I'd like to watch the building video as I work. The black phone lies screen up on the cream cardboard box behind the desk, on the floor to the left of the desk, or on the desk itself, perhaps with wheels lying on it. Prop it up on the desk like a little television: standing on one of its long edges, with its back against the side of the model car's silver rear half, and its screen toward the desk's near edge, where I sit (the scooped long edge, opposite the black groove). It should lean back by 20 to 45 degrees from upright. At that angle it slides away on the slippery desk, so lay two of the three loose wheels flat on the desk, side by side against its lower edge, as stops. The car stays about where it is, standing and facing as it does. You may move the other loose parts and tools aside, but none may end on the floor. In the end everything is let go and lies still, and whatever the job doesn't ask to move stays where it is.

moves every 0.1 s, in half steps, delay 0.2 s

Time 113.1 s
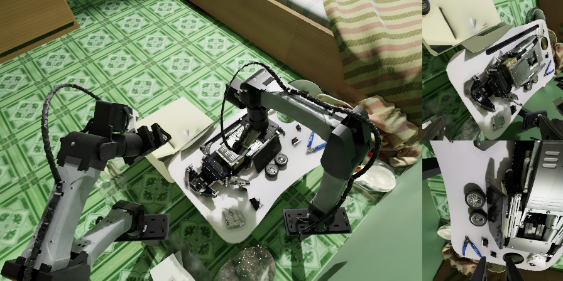C559 R538673356521598499431516571021 L459652341541579546582446520093

hold
hold
hold
hold
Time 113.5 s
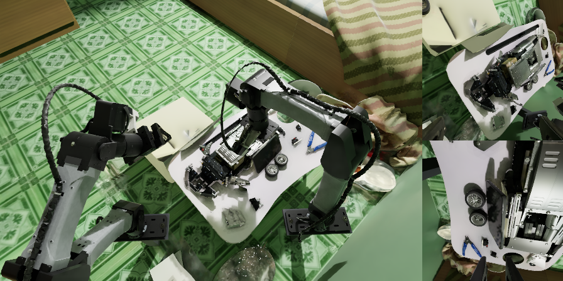C559 R538673356521598499431516571021 L459652341541579546582446520093

hold
hold
hold
hold
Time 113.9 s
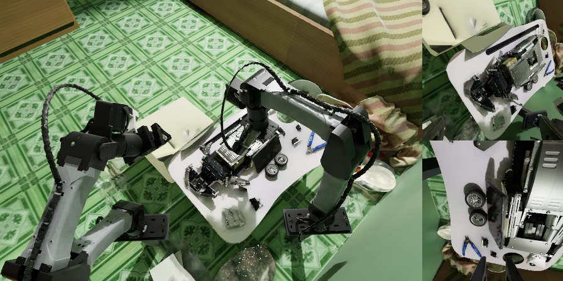C559 R538673356521598499431516571021 L459652341541579546582446520093

done
